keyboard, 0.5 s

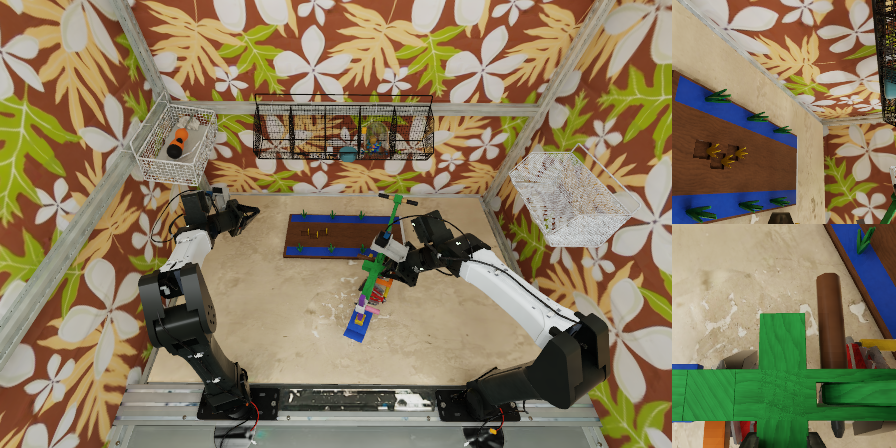R 144 691 399, -59 78 21, 40 5 92, 22. L -240 666 590, 65 34 68, 44 -90 3, 0. Camera 874, 1 78 63, 100 -1 0

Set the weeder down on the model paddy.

R> d10 w14 k2 e14 x22
